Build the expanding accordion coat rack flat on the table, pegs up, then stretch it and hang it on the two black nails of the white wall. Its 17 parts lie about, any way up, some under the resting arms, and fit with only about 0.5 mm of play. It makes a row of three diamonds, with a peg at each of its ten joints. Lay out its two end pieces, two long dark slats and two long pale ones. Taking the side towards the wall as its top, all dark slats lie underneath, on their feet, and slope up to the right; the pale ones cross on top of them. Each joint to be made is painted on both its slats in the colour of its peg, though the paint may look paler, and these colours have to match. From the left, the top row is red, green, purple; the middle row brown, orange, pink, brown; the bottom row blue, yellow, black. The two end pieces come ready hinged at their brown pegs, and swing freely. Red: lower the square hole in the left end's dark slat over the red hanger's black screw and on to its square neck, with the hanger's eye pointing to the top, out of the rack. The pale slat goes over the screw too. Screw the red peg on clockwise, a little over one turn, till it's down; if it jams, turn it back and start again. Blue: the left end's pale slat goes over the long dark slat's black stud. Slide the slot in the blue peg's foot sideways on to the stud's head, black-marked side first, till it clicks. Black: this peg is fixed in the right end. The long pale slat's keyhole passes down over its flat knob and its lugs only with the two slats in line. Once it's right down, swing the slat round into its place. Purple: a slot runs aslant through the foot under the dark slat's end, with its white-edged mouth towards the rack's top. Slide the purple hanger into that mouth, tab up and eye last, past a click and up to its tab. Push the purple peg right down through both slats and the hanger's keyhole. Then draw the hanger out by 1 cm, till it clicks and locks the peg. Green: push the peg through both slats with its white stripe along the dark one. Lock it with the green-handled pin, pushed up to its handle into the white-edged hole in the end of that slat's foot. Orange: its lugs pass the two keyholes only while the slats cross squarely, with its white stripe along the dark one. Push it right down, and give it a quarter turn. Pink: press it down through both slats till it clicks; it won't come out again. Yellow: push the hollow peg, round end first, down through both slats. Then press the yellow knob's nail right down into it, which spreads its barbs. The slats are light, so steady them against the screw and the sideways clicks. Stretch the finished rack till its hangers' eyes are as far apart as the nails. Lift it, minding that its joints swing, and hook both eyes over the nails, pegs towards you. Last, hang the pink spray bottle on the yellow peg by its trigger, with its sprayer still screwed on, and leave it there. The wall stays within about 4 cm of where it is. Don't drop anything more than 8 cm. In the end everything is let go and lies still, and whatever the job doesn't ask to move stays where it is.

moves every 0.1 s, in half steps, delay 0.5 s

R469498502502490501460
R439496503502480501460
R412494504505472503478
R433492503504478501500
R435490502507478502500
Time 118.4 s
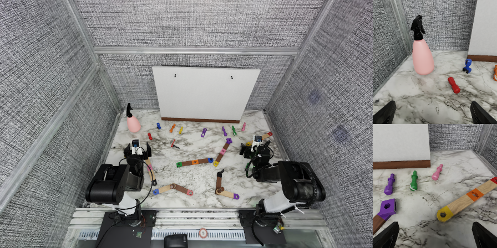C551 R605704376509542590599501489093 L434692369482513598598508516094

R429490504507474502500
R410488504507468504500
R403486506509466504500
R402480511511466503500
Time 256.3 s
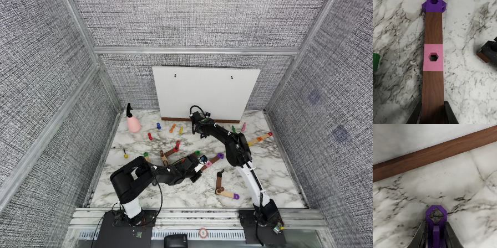C551 R539719413522584549592499461021 L524718341558572537556498417026

R500498500500500500495 L498504499
R500498500500498500495 L498504499
R500498500500500502495 L498504499
R500500500500500500495 L498504499
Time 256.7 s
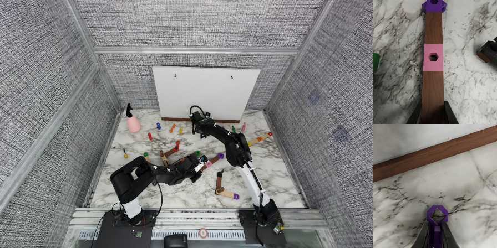C551 R539719413522584549592499461015 L524718341558572537556498417026

R500500498500500500495 L498504499
R500498500500500500495 L498504499
R500498500500500500508 L498504499
R500500500 L498504499
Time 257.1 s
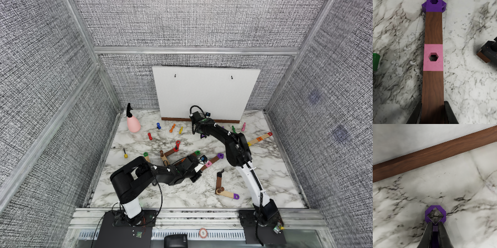C551 R539719413522584549592499461007 L524718341558572537556498417026

R500500500 L498504499
L498504499
L498504499
L498504499
L498504499
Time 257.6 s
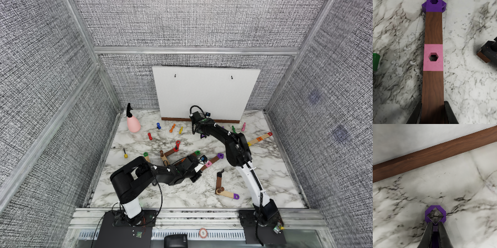C551 R539719413522584549592499461007 L524718341558572537556498417026

L498504499
L498504499
L498504499
L498504499
L498504499
L498504499
R500474498 L498504499
R501448498 L498504499
R512412489500498500500 L498504499
R518380483502494501500 L498504499
R537390466503490503500 L498504499
R554420451503486503500 L498504499
R560462445500484502500 L498504499
R552492454500482502500 L498504499
R543502460503480505500 L498504499
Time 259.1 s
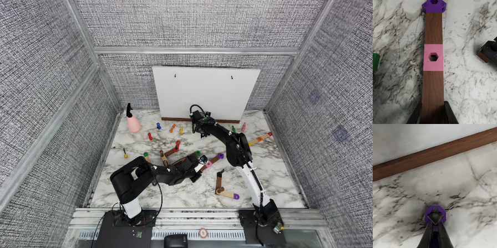C551 R540712411522585548592497462007 L524718341558572537556498417026

R540502463506478507500 L498504499
R532516471508478508500 L498504499
R523524486510478508500 L498504499
R511534495510478508500 L498504499
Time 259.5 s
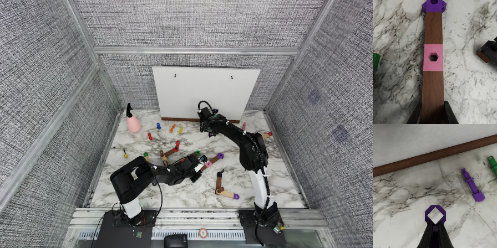C551 R551701402521585549594496466007 L524718341558572537556498417026

R496538507510484508500 L498504499
R486530516510488508500 L498504499
R479520524511492510500 L498504499
R483522521508494508500 L498504499
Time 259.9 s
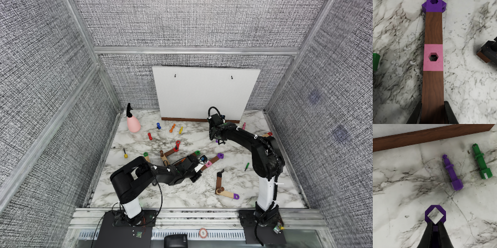C551 R562705391517586548597495474007 L524718341558572537556498417026

R485530514505496505500 L498504499
R490536511 L498504499
R492538508 L498504499
R491542506 L498504499
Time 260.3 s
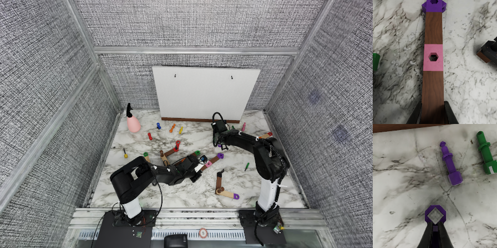C551 R563711391514585551598497480007 L524718341558572537556498417026

R493546504 L498504499
R493546504 L498504499
R493540504 L498504499
R493534504 L498504499
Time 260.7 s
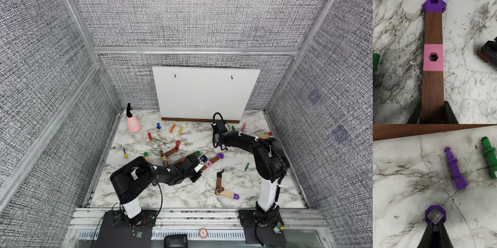C551 R562712392512583554598499480007 L524718341558572537556498417026

R494530501 L498504499
R494530501 L498504499
R496526499 L498504499
R496516499 L498504499
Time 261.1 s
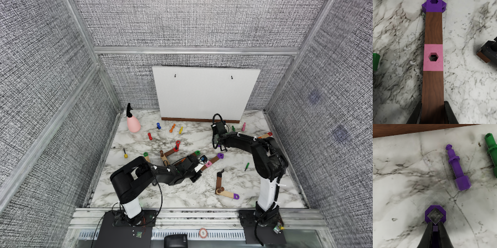C551 R562714392512583554598499480007 L524718341558572537556498417026

R496504501 L498504499
L498504499
L498504499
L498504499
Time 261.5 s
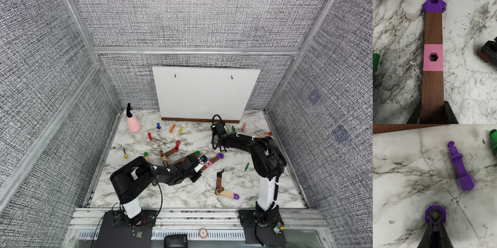C551 R562718392512584553598499481007 L524718341558572537556498417026

L498504499
L498504499
L498504499
R500500500500500500526 L498504499
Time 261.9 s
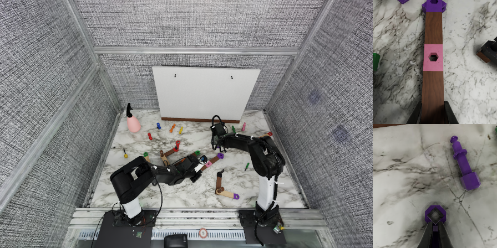C551 R561718393511584553598499481007 L524718341558572537556498417026

R500500500500500500526 L498504499
R500500500500500500515 L498504499
L498502499
L498504499
L498504499
L498502499
L498504499
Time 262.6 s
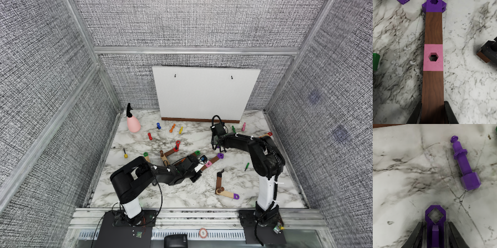C551 R561718393511584553598499481031 L524718341558572537556498417026

L498504499
L498504499
L498504499
L498504499
L498504499
L498504499
L498502499
L498504499
L498504499
L498504499
L498504499
R500496500492500502500 L498504499
R500494498486500503500 L498504499
R500494500472500505500 L498504499
R501494498461500508500 L498504499
R504500493451502509500 L498504499
R507510478444500508500 L498504499
R508516465439498505500 L498504499
R508518457436498506500 L498504499
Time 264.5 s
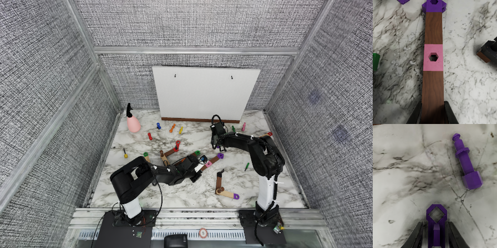C551 R560718393509586549598500482031 L524718341558572537556498417026

R507518455445498504500 L498504499
R507516455457498503500
R509512454469498502500 L498504499
R506506466480498501500 L498504499
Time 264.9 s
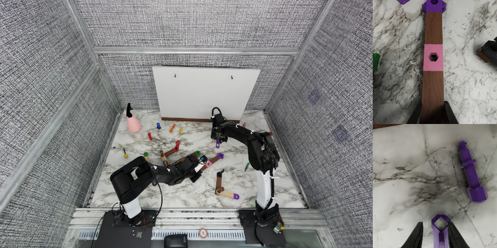C551 R560716397505595532598501481031 L524718341558572537556498417026

R505500478488500501500 L498502499
R505496488492500500500 L498504499
R504496491494500500500 L498504499
R505498495 L498504499
